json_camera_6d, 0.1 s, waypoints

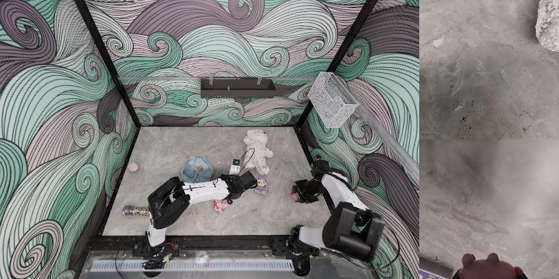R 418 279 822, -18 59 78, 23 80 -55, 39. L 116 201 865, 9 -5 99, 99 14 -8, 74. Camera 881, 0 -64 -76
{"right": {"position": [0.418, 0.279, 0.822], "rotation": [0.956, -0.086, 0.281, 0.235, 0.800, -0.552], "gripper": 0.039}, "left": {"position": [0.116, 0.201, 0.865], "rotation": [0.134, -0.989, -0.063, 0.987, 0.138, -0.079], "gripper": 0.074}}

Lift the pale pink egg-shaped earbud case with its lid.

{"right": {"position": [0.410, 0.265, 0.827], "rotation": [0.967, -0.072, 0.246, 0.202, 0.804, -0.559], "gripper": 0.033}, "left": {"position": [0.089, 0.191, 0.861], "rotation": [0.092, -0.992, -0.085, 0.993, 0.098, -0.068], "gripper": 0.074}}
